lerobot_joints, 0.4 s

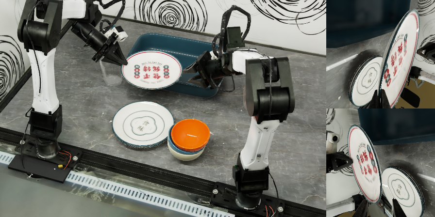R joints 24 87 57 -21 -42 51, 292 -49 173, 15 80 -58, -12 -57 -82, 30. L joints 2 103 73 -65 54 5, 312 179 152, -2 -81 -59, -1 -59 81, 3. Camera -765 -302 1089, 68 22 -70, 31 -95 0
{"right_j1.pos": 24.1, "right_j2.pos": 86.8, "right_j3.pos": 56.5, "right_j4.pos": -20.7, "right_j5.pos": -42.2, "right_j6.pos": 51.4, "right_grip.pos": 34, "left_j1.pos": 1.9, "left_j2.pos": 102.5, "left_j3.pos": 73.0, "left_j4.pos": -65.0, "left_j5.pos": 54.2, "left_j6.pos": 5.3, "left_grip.pos": 3}

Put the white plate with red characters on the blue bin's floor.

{"right_j1.pos": 24.1, "right_j2.pos": 86.8, "right_j3.pos": 56.5, "right_j4.pos": -20.7, "right_j5.pos": -42.2, "right_j6.pos": 51.4, "right_grip.pos": 33, "left_j1.pos": 2.5, "left_j2.pos": 103.6, "left_j3.pos": 74.9, "left_j4.pos": -66.2, "left_j5.pos": 54.8, "left_j6.pos": 6.4, "left_grip.pos": 0}
